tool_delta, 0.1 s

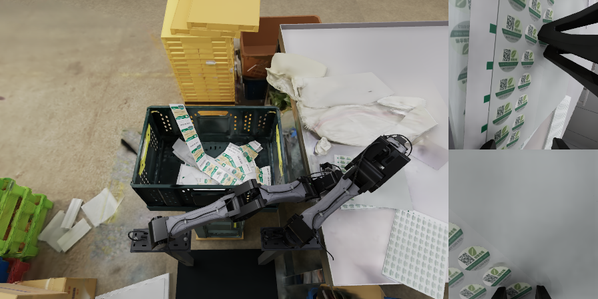R 551 988 413, 0 100 0, 67 -1 -75, 24. L 478 973 341, 84 53 12, 53 -85 6, 45. Camera 1008, -1 88 48, 100 1 0

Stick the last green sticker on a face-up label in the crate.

R498499502501499500495 L497487504503499500501
